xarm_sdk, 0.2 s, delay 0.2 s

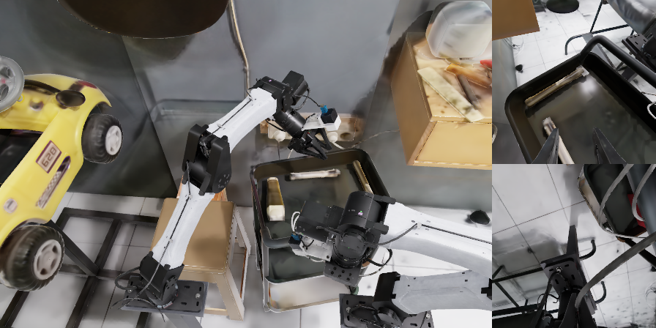R 48 -147 133, 1 -2 -100, 95 -31 2, 3. L 361 -122 165, -30 -76 -58, -93 36 2, 35. Camera -247 -16 887, 60 11 -79, 10 -99 -6
right.set_servo_cartesian([47.6, -146.7, 133.2, 179.0, 0.7, 72.0])
right.set_gripper_position(25)
left.set_servo_cartesian([360.5, -121.6, 165.1, 178.0, -54.8, -109.2])
left.set_gripper_position(315)

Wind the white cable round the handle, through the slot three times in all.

right.set_servo_cartesian([42.4, -148.8, 109.9, 178.5, 2.4, 87.3])
right.set_gripper_position(0)
left.set_servo_cartesian([360.3, -120.7, 165.1, 178.6, -54.5, -109.5])
left.set_gripper_position(311)
